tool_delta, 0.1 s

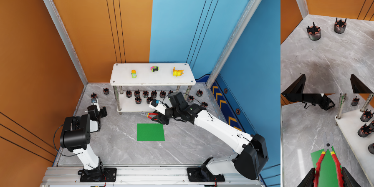R 80 660 397, -72 66 24, 32 1 95, 46. L -315 815 555, -17 47 87, 98 -1 19, 79. Camera 874, 0 76 66, 100 0 0

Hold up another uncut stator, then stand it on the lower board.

R500500500500500500499 L530465555507504499501
